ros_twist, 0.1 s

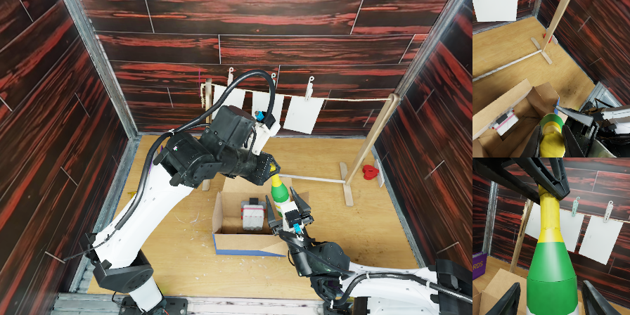R 231 -53 322, 91 32 26, 27 -94 21, 65. L 251 -23 418, 34 -71 -62, -66 -65 38, 22. Camera -101 53 893, 63 2 -78, 3 -100 0

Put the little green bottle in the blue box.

right_twist: {linear: {x: -0.101, y: -0.034, z: -0.033}, angular: {x: -0.08, y: 0.02, z: 0.01}}
right_gripper: {position: 0.066}
left_twist: {linear: {x: 0.008, y: -0.006, z: -0.021}, angular: {x: 0.23, y: -0.15, z: -0.20}}
left_gripper: {position: 0.012}
